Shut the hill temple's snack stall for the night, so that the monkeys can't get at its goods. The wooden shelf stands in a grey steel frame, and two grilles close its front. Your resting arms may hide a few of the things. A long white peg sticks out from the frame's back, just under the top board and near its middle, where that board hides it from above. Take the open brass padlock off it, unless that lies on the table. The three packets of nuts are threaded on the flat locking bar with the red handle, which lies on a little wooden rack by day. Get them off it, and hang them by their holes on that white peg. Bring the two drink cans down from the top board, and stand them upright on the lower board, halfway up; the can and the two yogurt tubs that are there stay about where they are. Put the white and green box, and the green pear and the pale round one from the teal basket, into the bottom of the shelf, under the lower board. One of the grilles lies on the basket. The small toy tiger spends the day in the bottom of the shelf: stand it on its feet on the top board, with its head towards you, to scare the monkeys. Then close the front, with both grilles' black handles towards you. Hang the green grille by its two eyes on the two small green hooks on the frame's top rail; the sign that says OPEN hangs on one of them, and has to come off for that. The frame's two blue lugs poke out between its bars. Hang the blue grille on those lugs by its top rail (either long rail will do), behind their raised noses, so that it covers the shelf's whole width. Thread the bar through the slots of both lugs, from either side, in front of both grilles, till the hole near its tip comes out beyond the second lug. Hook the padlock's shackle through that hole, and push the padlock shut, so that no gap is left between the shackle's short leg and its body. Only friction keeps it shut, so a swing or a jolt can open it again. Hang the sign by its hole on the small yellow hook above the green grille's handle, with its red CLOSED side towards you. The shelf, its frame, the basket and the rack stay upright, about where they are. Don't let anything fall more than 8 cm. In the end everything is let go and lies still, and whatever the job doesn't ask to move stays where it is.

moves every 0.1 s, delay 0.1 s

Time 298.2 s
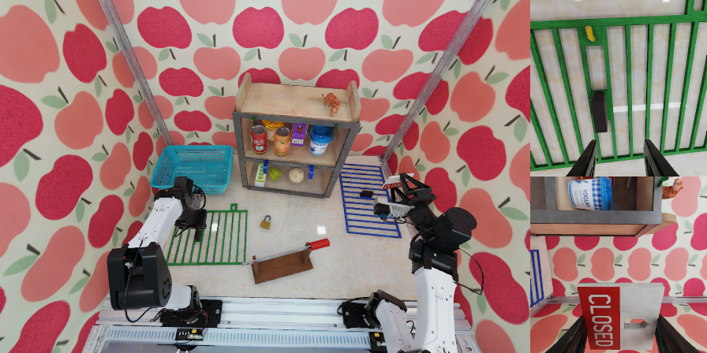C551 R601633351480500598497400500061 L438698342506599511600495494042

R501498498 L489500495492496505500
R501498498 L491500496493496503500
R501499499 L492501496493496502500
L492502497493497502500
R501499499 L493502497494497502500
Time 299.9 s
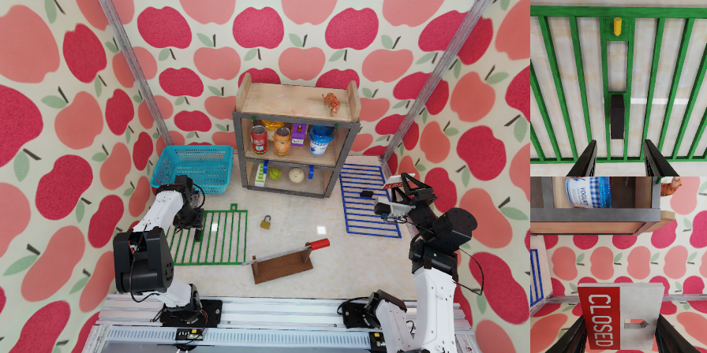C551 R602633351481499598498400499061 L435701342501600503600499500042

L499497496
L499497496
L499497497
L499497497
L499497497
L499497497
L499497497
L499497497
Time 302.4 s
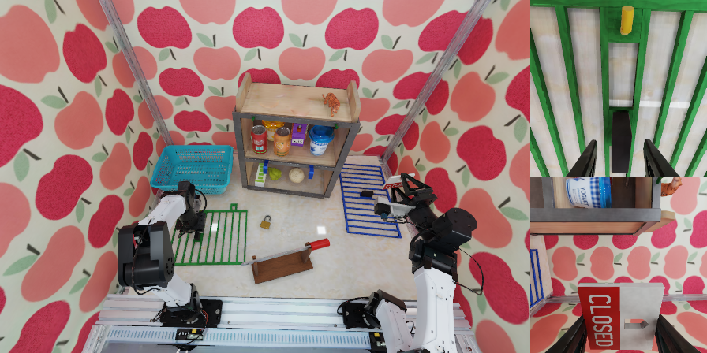C551 R602633351481499598498400499061 L434711343500600503600500502042

L502512494
L501509495
L502507495
L502507494
L502507494
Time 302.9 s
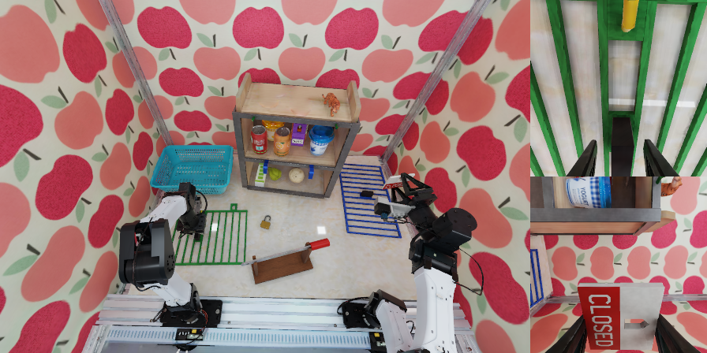C551 R602633351481499598498400499061 L434713342500600502600500502042

L502506494
L502506494
L502506494
L502506494
L502506494
L502506494
L502504495
L501502498
hold
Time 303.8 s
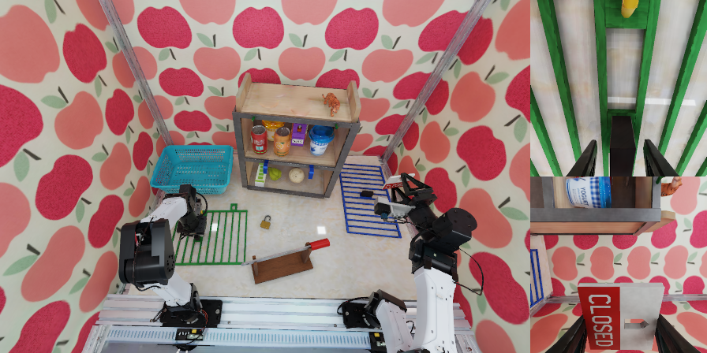C551 R602633351481499598498400499061 L434714341500600500600500502042

hold
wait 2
L500500500500500500460
L500500500500500500460
L499481500500500500482
L499462499500500500484
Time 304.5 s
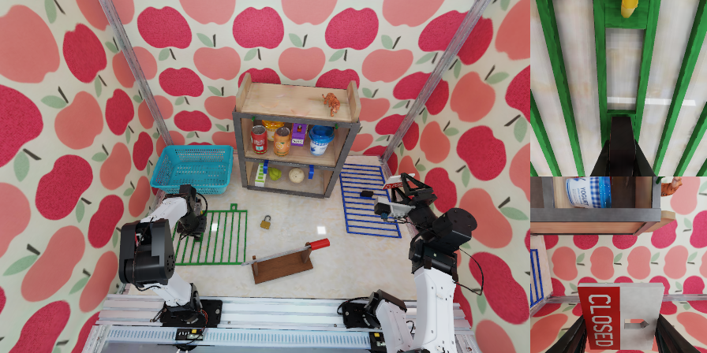C551 R602633351481499598498400499061 L434714341500600500600500502017

L498452503504501500483
L498449508509502501483
L498460502511502502490
L498473495511502502490
L498476493514501502490
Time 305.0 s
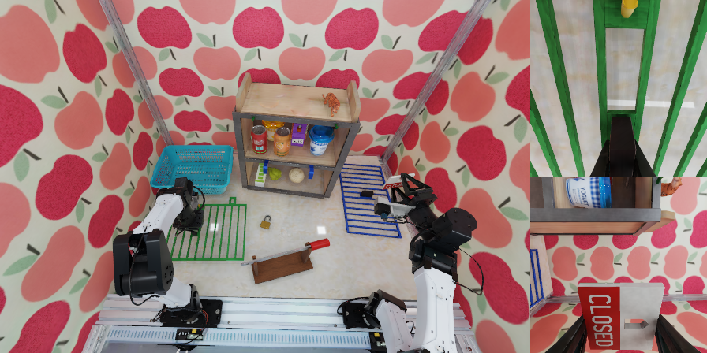C551 R602633351481499598498400499061 L434702341499600507600500500017

L498475491516500502490
L502467501521500502490
L506461510525500502490
L510453520528499501490
L512447526530499500490
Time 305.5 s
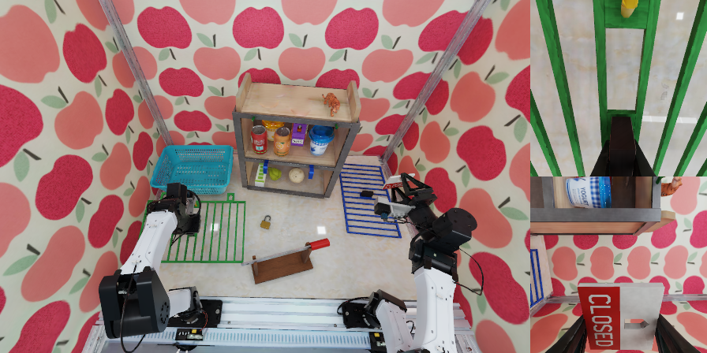C551 R602633351481499598498400499061 L435692338497596528600503501017

L517439532532499499490
L520432536533498497490
L526422540535499496490
L518435534529498496490
L520431534530498495490
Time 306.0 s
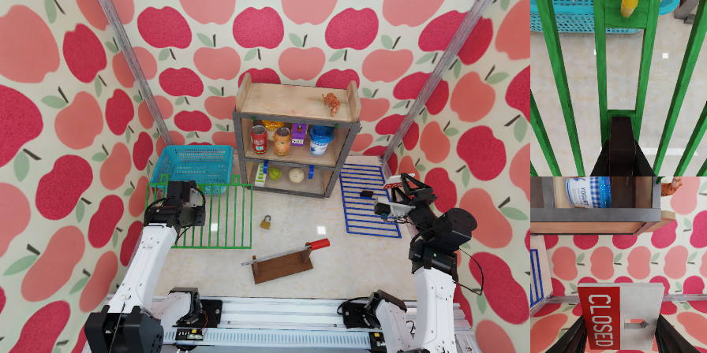C551 R602633351481499598498400499061 L443677345500585552600500499017

L526428533530499494490
L522436529527499495490
L528427532530500493490
L533425534532500492490
L526434529528499493490
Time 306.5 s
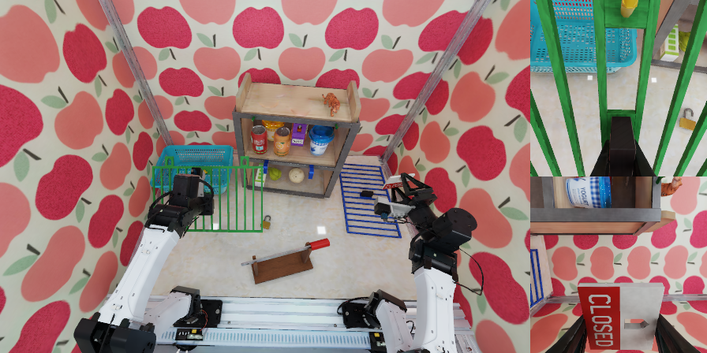C551 R602633351481499598498400499061 L452663352505573568600496497017

L534429532530500492490
L532436531528499493490
L536437532528499494490
L537438531529500493490
L526443526525498493490
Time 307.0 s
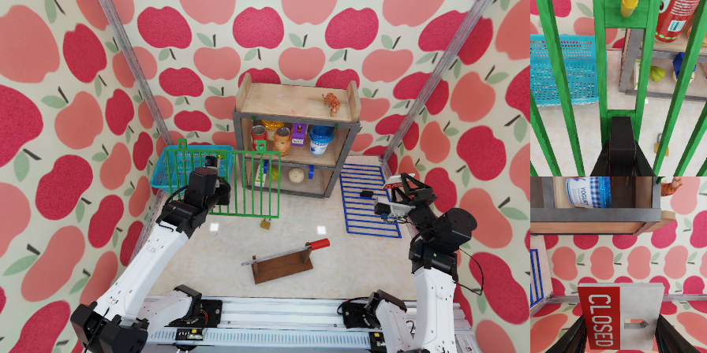C551 R602633351481499598498400499061 L467652360512557581599494490017

L528448524525498494490
L533452523526498495490
L541456523527499495490
L528461519522499495490
L526467516521498495490
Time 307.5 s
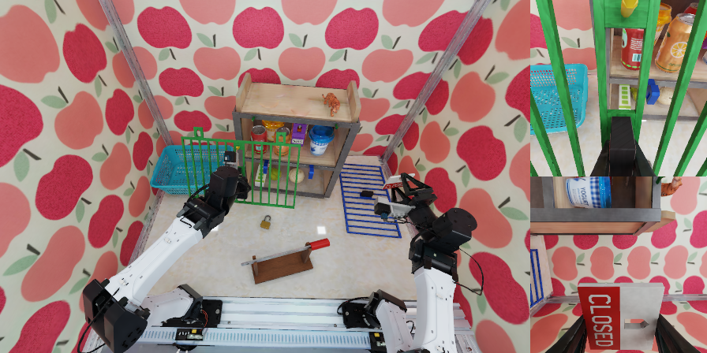C551 R602633351481499598498400499061 L482647366515543589599496485017

L530469513521498496490
L539471512523499497490
L532473510519500497490
L529473509520498496490
L530471507521497494490
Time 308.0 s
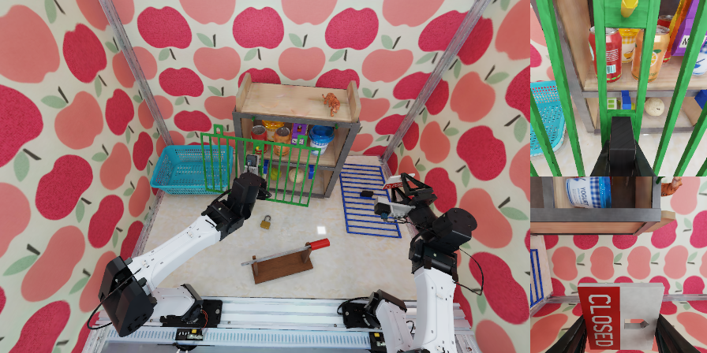C551 R602633351481499598498400499061 L497648369517531594598502482017

L534472506521497493490
L541476503521498493490
L539477503521497492490
L528474503519496492490
L524465503519496489490
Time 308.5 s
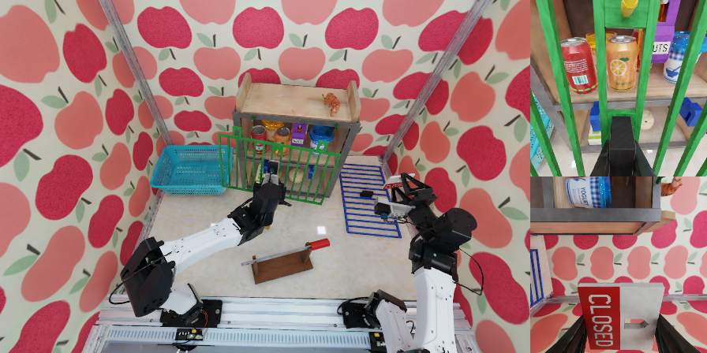C551 R602633351481499598498400499061 L512651369518518597598506481017

L523456503520496487490
L525460503518497487490
L527465503516499488490
L517464503513499488490
L509464509511499489490
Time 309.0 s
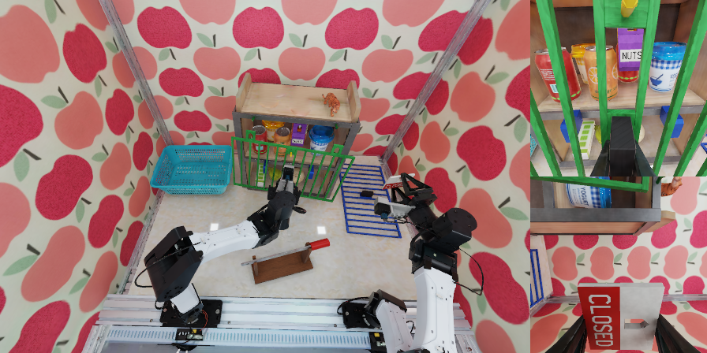C551 R602633351481499598498400499061 L522652370517507598598507483017

L504464513510499489490
L504466515509500489490
L503473513508500491490
L501476512507499493490
L501476510506500493490
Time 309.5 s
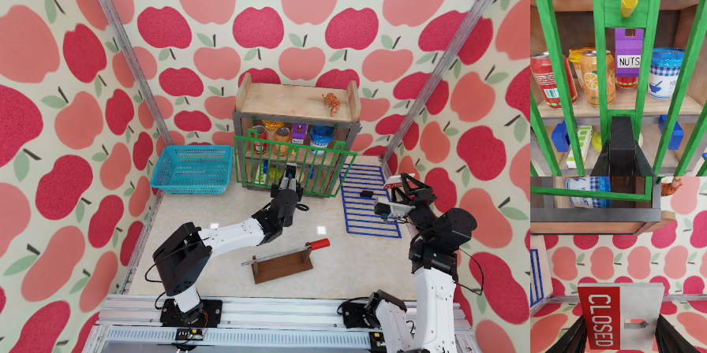C551 R602633351481499598498400499061 L524652373515504599599505485017

L502475509506500493490
L501476509506500493490
L501478509506500494490
L502478508506500494490
L503475506506500493490
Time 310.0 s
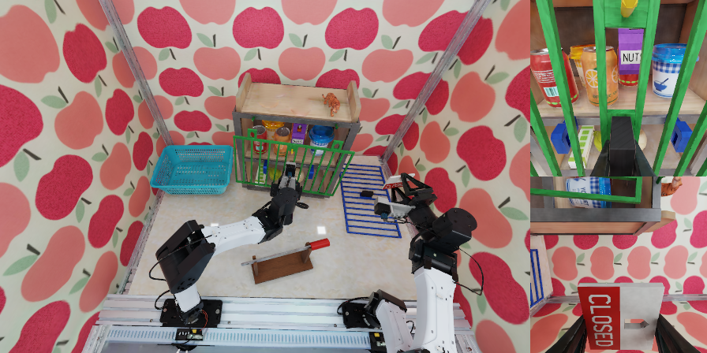C551 R602633351481499598498400499061 L523654376514505599599506486017

L503473504506501493490
L503471504507501492490
L503472503507501492490
L503472503507501492490
L503472504507501492490
L503472504507501492490
L503472503507501492490
L503472503507501492490
L503472504507501492490
L503472504507501492490
L503472504507501492490
L503472503507501492490
L503472503507501492490
L502474503506501493490
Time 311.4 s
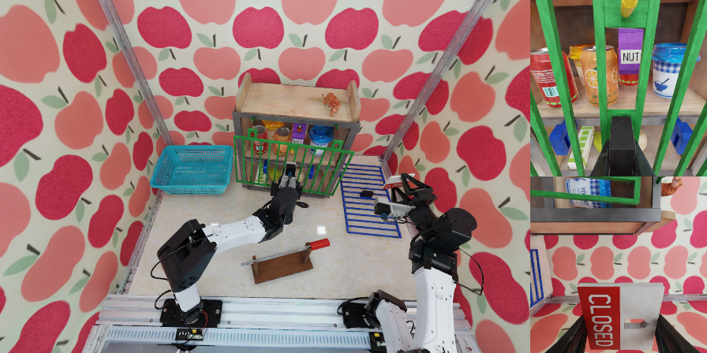C551 R602633351481499598498400499061 L524653376514504599599505486017

L501478503505501494490
L501479502505500495490
L501479502505500495490
L502479502505500495490
L502479502505501494490
L502480502505501495490
L501481502505500495490
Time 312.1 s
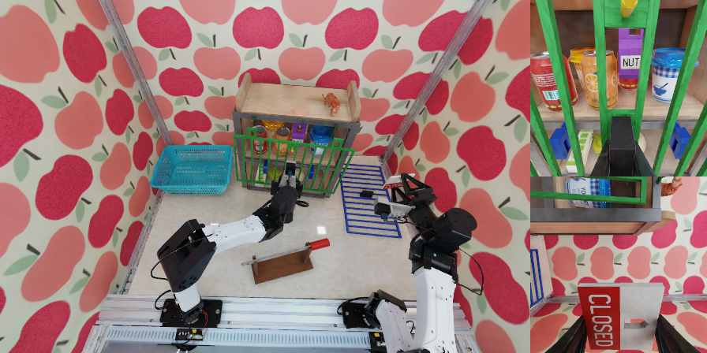C551 R602633351481499598498400499061 L524652376514503599599505486017

L501481502505500495490
L501481502505500495490
L501481504504501495490
L501482507504501494490
L500484506504501495490
L501487504503501496490
L502490502503501496490
L503490501503502496490
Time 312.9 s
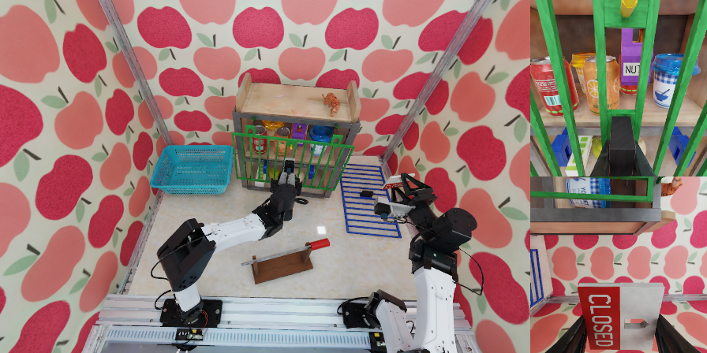C551 R602633351481499598498400499061 L523650378513502599599504486017

L503490501503501496490
L502490501503501496490
L502490501503501497490
L502490501502501497490
L502490501502501497490
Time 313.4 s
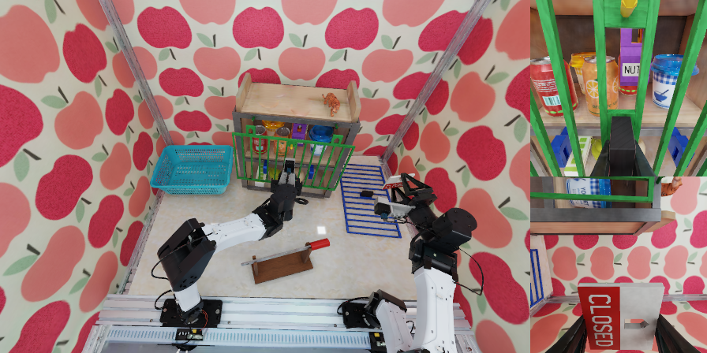C551 R602633351481499598498400499061 L524650378514501599599503486017

L502490501502501497490
L502490501502501497490
L502490501502501497490
L502490501502501497490
L501491501502501497490
L500494501
L500496500
L500496500
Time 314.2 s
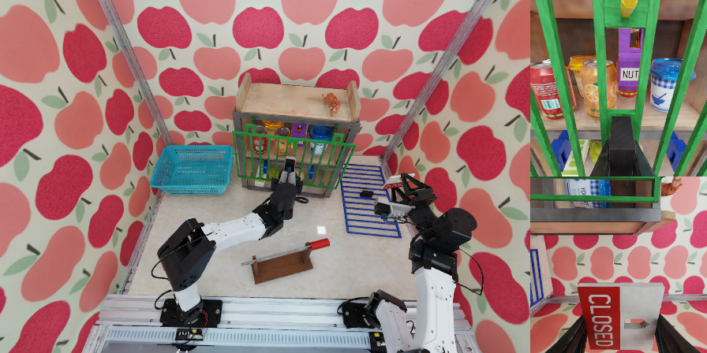C551 R602633351481499598498400499061 L524648378515500599599502485017

L500496500
L500496500
L500496500
L500496500
L500496500
L500497500
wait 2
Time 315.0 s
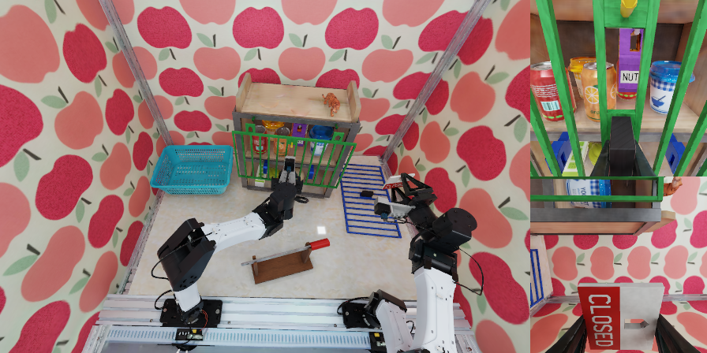C551 R602633351481499598498400499061 L524647378515499599599501485017

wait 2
L500500503
L501500506
L501501506
L502503508
L502506508
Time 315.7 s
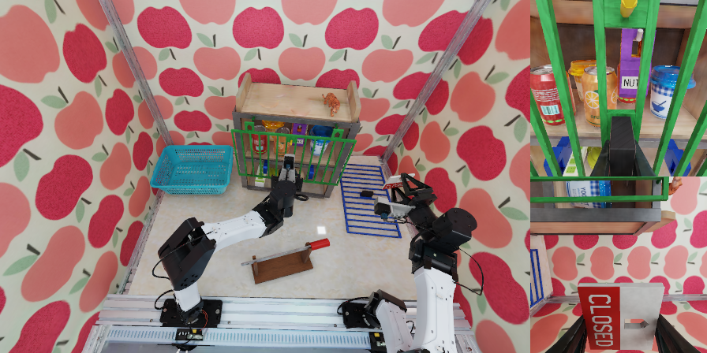C551 R602633351481499598498400499061 L524646380515498599599500485017

L502505507
L502503507
L502501506
L502501506
L502501505498501503490
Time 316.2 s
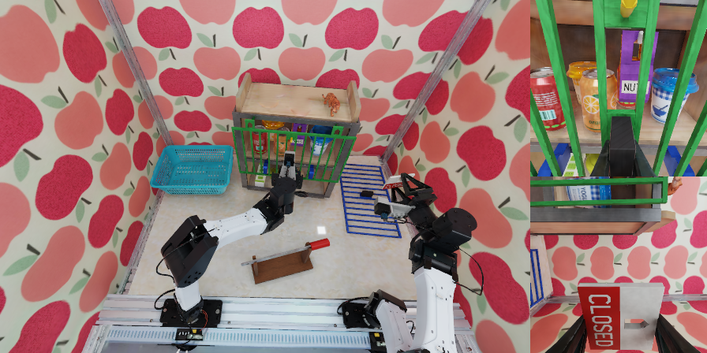C551 R602633351481499598498400499061 L525645382515498599599499485017

L502499505
L501497505
L501497506499500501490
L501496508
L500496507
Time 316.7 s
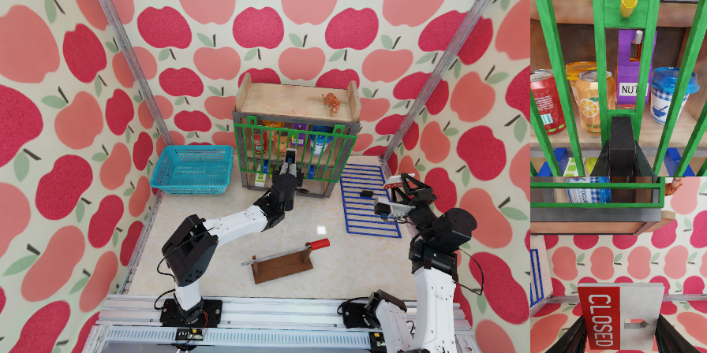C551 R602633351481499598498400499061 L525645384516500599599501484017

L500496508501499499490
L500496508
L500496508
L500497507503500498490
L500497507503500497490
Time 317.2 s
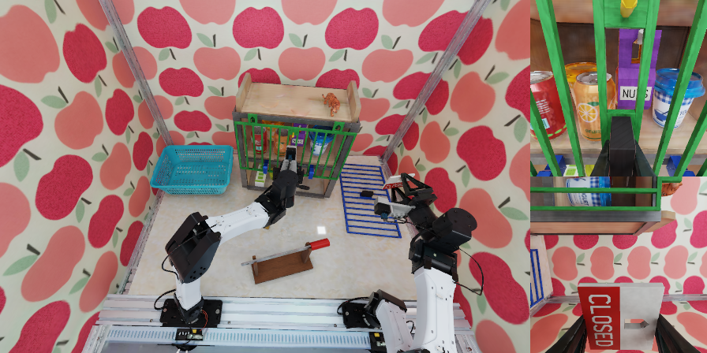C551 R602633351481499598498400499061 L526645387515500599599501485017

L500500506503500498490
L500502504
L501505503501500500490
L500507503
L499509503
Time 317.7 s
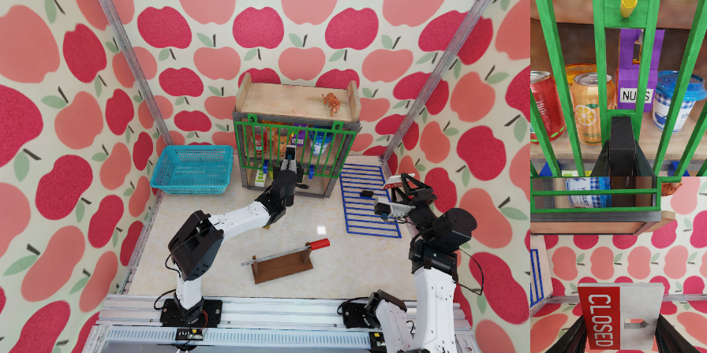C551 R602633351481499598498400499061 L526645389516498599599499484017

L499509505499499501490
L500510507
L500510508
L500510510
L500509511
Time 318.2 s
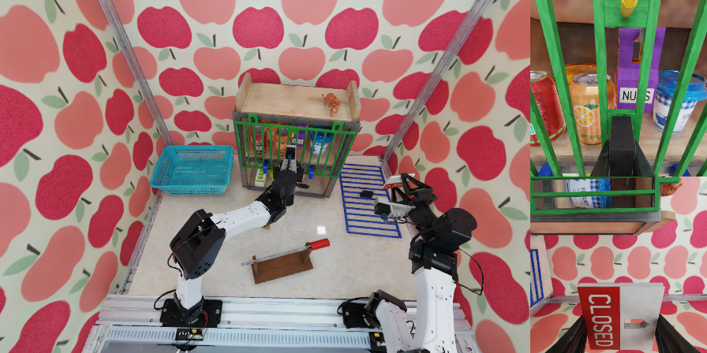C551 R602633351481499598498400499061 L526646390516497599599500484017

L499508510
L500506505
L501505502
L501505501
L502505501
L502505501
L501505501
L501505501
L502505501
L502505501
L501505501
L501505501
L501505501
L501505501
L502505501
L501505501
L501505501
L502505501
L501505501
L501504501
L501504501
L501504501
L501504501
L501504501
L501504501
L501504501
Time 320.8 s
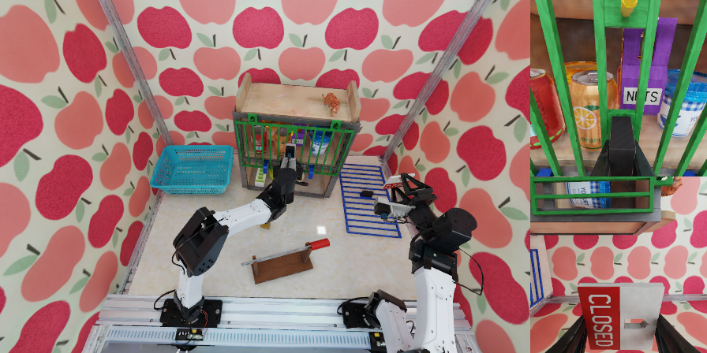C551 R602633351481499598498400499061 L526647393515498599599499485017

L501503500
hold
hold
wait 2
R497499502499503500490 L500509499499500502490
R494498504499506500490 L499518498
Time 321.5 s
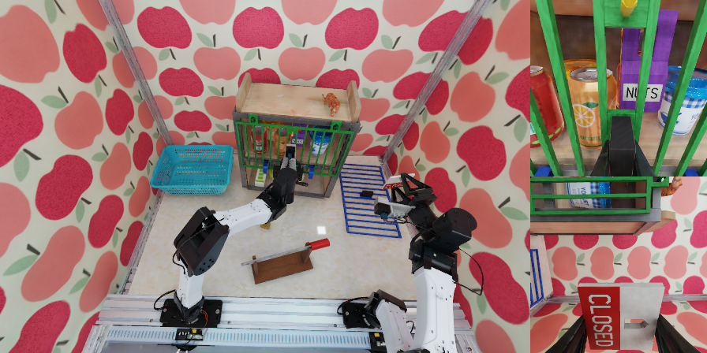C551 R602633351481499598499400499061 L526648393515499599599500485017

R489497508499508500490 L499520498498500503490
R487495510500509500490 L499521498498500503490
R484490512501511499490 L499518498498500502525
R482486514502513499490 L499517498498500502525
R478480515503513499490 L497514486498500502520
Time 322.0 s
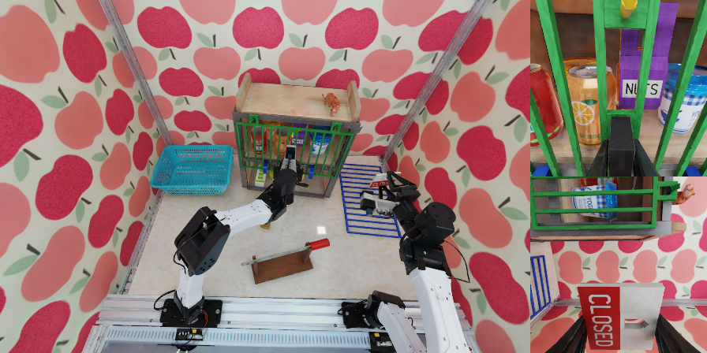C551 R590634355484503599499400503061 L526649393515498599599500485041

R478475514505514500490 L495513473497499502500
R487477512505514501490 L494510470497498502500
R486478511505514501490 L491501466497499502500
R482478511505513502490 L486495467497500502500
R477472509506511503490 L480500468496500503500
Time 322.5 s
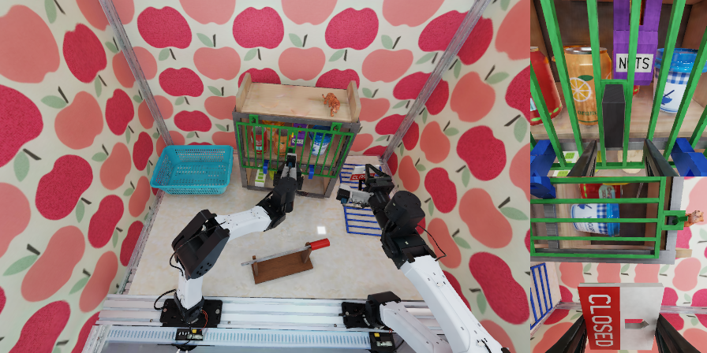C551 R577634361492506599497400506061 L526654385518501598598501482041

R473472509506510504490 L475506474494500505500
R474474509506511504490 L473511479492501506500
R470476509505510505490 L471512483491502506500
R480477507505509505490 L477511485492502505500
R480477506505510506490 L472511485492501505500
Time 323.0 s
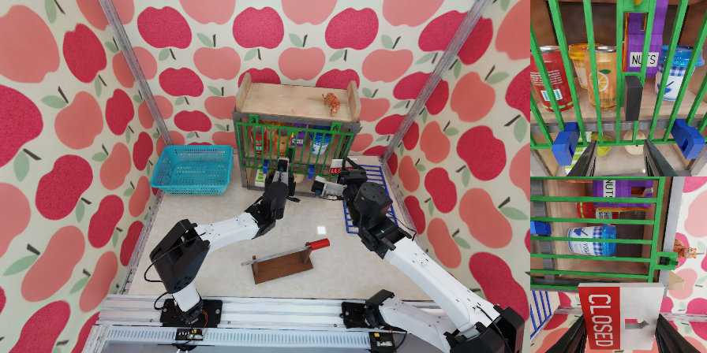C551 R561632365495507600496400507061 L519653379520506598598502480041

R477477506505510506490 L468513482491502506500
R467478507505509506490 L463515479489503506500
R473481506505507506490 L467511481491502505500
R475483506504507506490 L467511480491502505500
R474482506504507506490 L466516477490503506500
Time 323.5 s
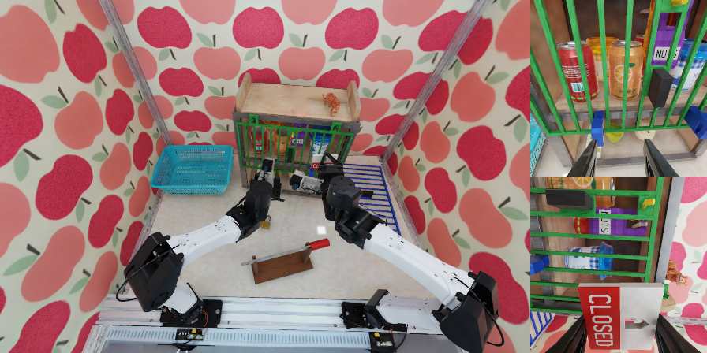C551 R547630368502507600495400507061 L507651375522513597597502477041

R465480506504507506490 L460520475488503507500
R473484504504505506490 L468517479490503506500
R477487504504506506490 L468516478490503505500
R478487504504506506490 L466519477489503506500
R472484505504506506490 L460521474488503506500
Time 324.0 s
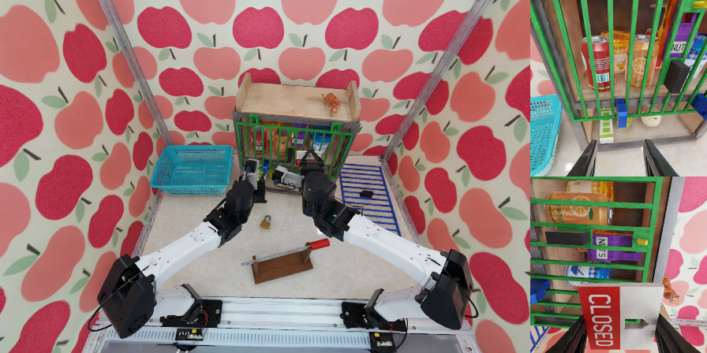C551 R534629371507506600495400506061 L494651369525522594596502474041

R468487505503503505490 L458515473490503505500
R471490506502503504490 L459512472491503505500
R478492506502503503490 L467515476491504506500
R485493515502502503490 L469515476491504506500
R492494521501501503490 L472517477491504506500
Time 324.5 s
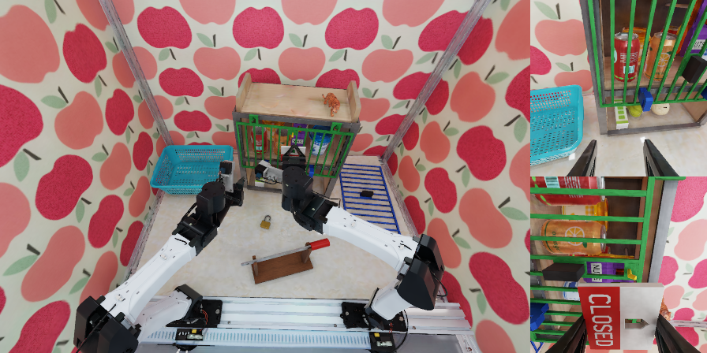C551 R522627374508505600496400505061 L477647363526525593596500473041

R495493521501501503490 L477517480492503506500
R502492521502502503490 L482516481493503505500
R504493520502502503490 L485517483493503505500
R505494519502502503490 L485516485494502505500
R503494517502502503490 L487513486495501504500
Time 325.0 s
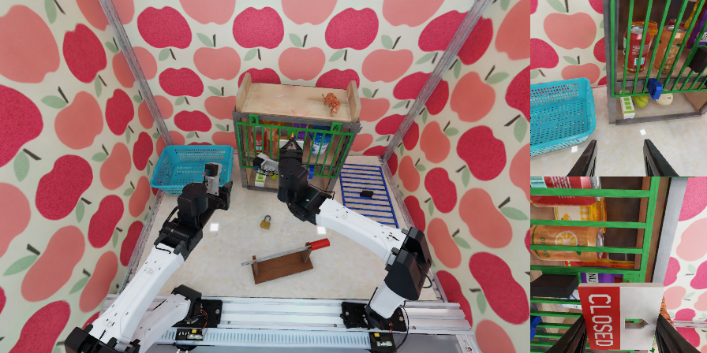C551 R523627381511504599496400505061 L469647359527529592596500472041

R501494511502501503490 L490512489496501504500
R498493507502500503490 L490511491497500503500
R497494504502499503490 L490510493497499503500
R497494504502499503490 L489508493498499502500
R498494504502499503490 L489508493498499502500
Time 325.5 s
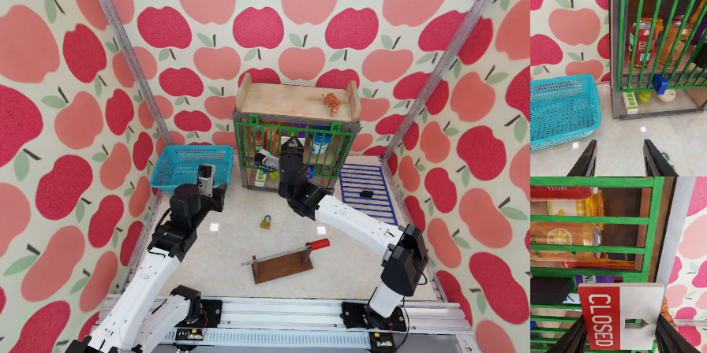C551 R524627383513504599497400505061 L465647357526531591596499473041

R498494503502499503490 L491507493498499502500
R498494503502499503490 L495507493498500503500
R498494504502500503490 L498508493498500503500
R498494503502500503490 L498507494498500503500
R499494503502500503490 L497506494499499503500
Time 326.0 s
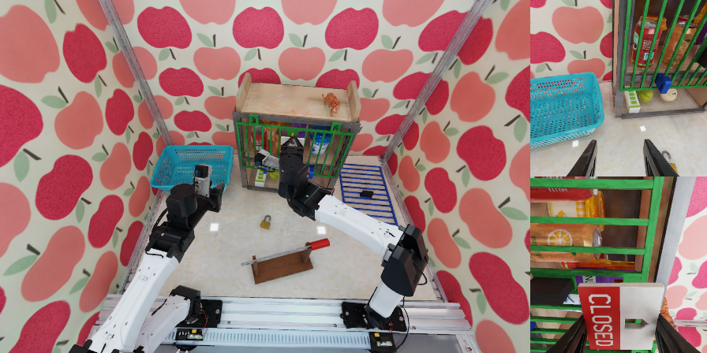C551 R524627383512504599497400505061 L463647357526532591596499473041

R498494503502500503490 L497506494499499503500
R498494503502500503490 L497506495499499503500
R499494503502500503490 L497506495499499503500
R499494503502500503490 L497506495499499503500
R499494503502500503490 L497506495499499503500
R499494503502500503490 L497506494499499503500
R499494503502500503490 L498506495
R499495503501500503490 L498506497
R499496503 L498508498
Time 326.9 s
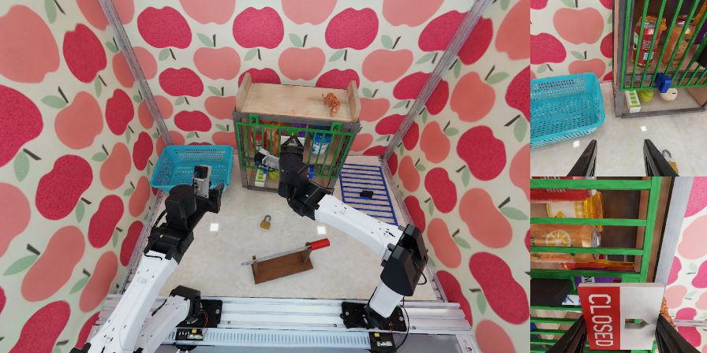C551 R523626384512504599497400504061 L463647356525532591596499473041

R499498502 L497508498
L498508498
L498508499
L498507499
L498507499
